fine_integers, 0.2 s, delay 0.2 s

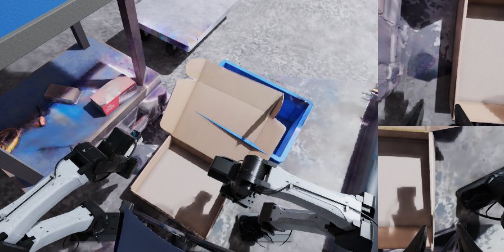R 68 -176 145, -1 -2 -100, -48 -88 2, 39. L 180 188 145, 31 -14 -94, -47 -88 -2, 40. Camera -92 -16 884, 51 -1 -86, 0 -100 1
6815,-17650,14479,30207,-7751,-53,3871,18038,18760,14453,29465,-7364,5205,3963

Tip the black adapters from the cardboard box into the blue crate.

6640,-17465,15333,30462,-7952,-14,3978,18491,17929,15172,29064,-7535,5412,4048
